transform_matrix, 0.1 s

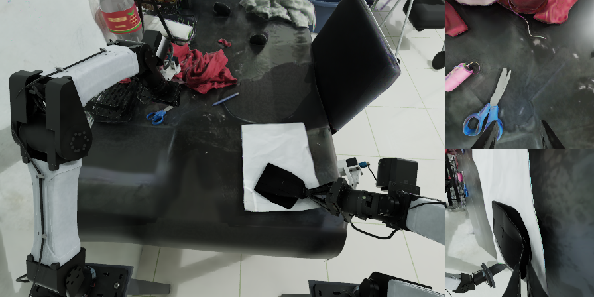R 236 -225 44, 38 70 -60, -22 -56 -79, 8. L 521 194 65, 31 -8 -95, -26 -97 0, 45. Camera 3 -30 615, 53 6 -84, 7 -100 -3
right matrix: 0.897 -0.225 0.380 0.236 -0.438 -0.564 0.700 -0.225 0.057 -0.795 -0.604 0.044; gripper: 0.008
left matrix: 0.915 -0.255 0.312 0.521 -0.241 -0.967 -0.085 0.194 0.323 0.002 -0.946 0.065; gripper: 0.045

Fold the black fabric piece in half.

right matrix: 0.921 -0.072 0.384 0.243 -0.370 -0.473 0.799 -0.216 0.124 -0.878 -0.463 0.054; gripper: 0.000
left matrix: 0.915 -0.255 0.311 0.521 -0.241 -0.967 -0.085 0.194 0.323 0.003 -0.947 0.065; gripper: 0.046
